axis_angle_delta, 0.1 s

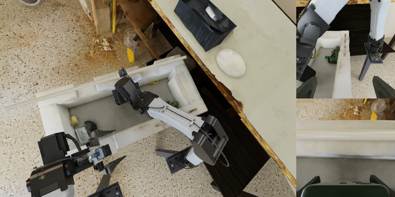R 435 -40 278, 60 6 -80, 4 -100 -5, 82. L 200 72 443, 2 -95 -32, -100 -2 -1, 91. Camera 203 69 993, 20 -28 -94, -38 -91 19

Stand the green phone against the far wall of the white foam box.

right position: 0.3 -1.2 -1.4; rotation: -0.86 0.01 -0.51 3.1; gripper: 7.0
left rotation: 0.03 -0.94 -0.33 0.2; gripper: 9.2
